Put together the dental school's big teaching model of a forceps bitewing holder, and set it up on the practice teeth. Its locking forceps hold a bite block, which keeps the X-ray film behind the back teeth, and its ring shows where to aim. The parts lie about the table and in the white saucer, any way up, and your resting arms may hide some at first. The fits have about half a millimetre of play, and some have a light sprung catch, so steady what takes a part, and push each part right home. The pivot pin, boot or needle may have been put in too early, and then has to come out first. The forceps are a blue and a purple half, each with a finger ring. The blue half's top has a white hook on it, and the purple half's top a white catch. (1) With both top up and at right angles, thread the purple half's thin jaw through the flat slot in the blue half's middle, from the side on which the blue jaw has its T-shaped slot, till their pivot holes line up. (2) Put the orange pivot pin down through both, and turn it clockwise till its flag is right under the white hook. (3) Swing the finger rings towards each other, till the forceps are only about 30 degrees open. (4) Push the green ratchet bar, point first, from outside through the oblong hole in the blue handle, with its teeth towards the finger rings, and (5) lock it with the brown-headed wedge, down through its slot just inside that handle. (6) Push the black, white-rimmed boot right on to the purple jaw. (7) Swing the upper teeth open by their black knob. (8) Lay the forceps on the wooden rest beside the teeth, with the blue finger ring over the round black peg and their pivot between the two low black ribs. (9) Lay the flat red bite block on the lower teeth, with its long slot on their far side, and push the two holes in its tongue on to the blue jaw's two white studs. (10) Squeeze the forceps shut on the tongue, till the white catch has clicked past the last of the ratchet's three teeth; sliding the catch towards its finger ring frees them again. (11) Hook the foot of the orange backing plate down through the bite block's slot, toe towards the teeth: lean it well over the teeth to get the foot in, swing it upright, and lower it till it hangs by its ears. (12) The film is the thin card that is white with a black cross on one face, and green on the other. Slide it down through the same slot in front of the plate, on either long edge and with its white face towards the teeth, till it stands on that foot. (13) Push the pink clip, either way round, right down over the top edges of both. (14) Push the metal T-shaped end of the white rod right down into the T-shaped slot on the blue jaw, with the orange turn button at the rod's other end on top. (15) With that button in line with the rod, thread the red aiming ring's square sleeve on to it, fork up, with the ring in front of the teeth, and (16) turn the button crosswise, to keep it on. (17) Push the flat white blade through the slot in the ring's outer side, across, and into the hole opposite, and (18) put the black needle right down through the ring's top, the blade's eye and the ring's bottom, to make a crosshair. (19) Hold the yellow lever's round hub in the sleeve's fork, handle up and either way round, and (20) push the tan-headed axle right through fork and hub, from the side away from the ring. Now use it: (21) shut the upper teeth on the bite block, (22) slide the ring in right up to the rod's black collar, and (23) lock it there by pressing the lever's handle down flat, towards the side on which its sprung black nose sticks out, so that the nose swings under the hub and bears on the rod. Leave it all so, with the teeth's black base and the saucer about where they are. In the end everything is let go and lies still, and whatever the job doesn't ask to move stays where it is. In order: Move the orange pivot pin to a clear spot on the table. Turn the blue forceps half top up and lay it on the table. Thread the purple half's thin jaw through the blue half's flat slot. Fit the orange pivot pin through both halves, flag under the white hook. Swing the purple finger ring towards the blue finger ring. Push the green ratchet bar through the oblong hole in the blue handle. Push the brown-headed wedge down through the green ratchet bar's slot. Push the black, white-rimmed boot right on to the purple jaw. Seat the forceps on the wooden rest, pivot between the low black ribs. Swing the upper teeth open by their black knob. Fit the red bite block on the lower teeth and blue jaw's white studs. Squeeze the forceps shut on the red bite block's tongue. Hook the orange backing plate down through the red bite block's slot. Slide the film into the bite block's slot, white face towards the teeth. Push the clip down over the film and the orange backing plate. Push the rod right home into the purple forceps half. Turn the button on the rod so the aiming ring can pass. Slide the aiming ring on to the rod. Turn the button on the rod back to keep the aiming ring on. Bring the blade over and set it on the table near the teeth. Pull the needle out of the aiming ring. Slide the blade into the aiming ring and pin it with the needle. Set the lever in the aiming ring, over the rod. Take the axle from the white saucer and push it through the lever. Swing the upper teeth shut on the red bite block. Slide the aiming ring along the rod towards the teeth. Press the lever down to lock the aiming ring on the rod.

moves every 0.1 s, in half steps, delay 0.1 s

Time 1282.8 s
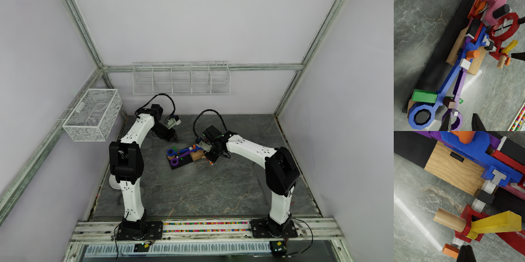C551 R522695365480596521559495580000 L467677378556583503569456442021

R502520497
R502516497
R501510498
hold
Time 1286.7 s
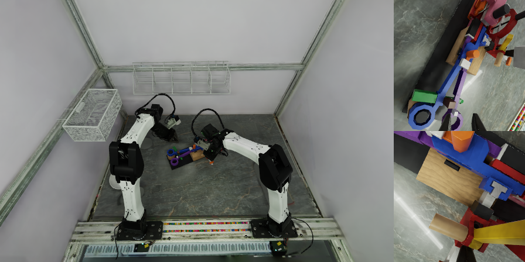C551 R521697369481596518559496581000 L468677378556583503569456442021

R503460502494500494500
R504468505490500494500
R507488504485500490500
R517518496478500483500
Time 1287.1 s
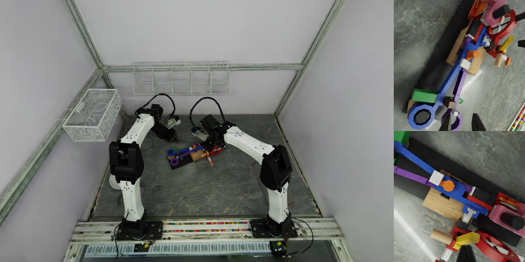C551 R515681379473591531560491580000 L468677378556583503569456442021

R527544472471500479500
R533554452467500477500
R538558441466498476500
R537556443466498478500
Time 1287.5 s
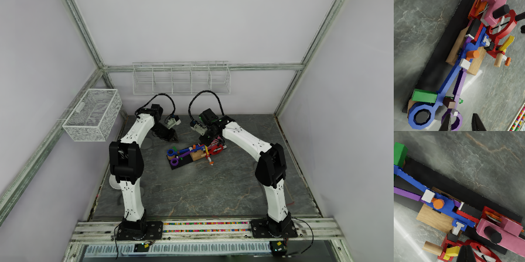C551 R514680382473591531560491579000 L468677378556583503569456442021

R534556443468498479500
R535558442468498479500
R533552448471500482500
R530544453475500484500
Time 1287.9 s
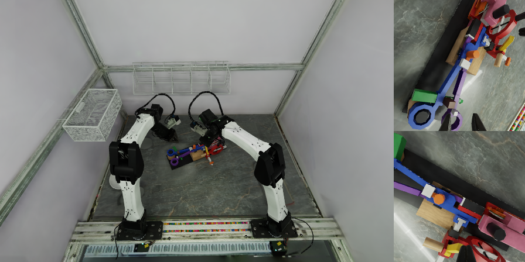C551 R515683381476593527560492580000 L468677378556583503569456442021

R526532460480500487500
R518520469485500490500
R512510477490500494500
R506504487495500497500
